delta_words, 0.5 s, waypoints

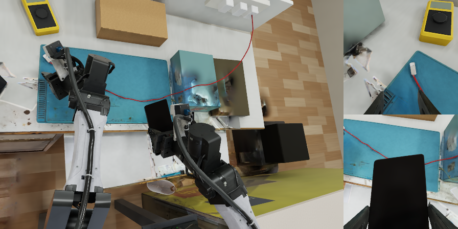R 297 622 100, -18 79 59, 96 2 27, 78. L -6 728 260, -54 66 52, 74 7 67, 44. Camera 782, 45 87 20, 89 -46 0

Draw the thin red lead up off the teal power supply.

R left 102 down 40 away 78 tipaway 1 cw 9 tipright 1 close 41 L left 30 up 131 near 124 tipnear 2 cw 23 tipright 5 open 22
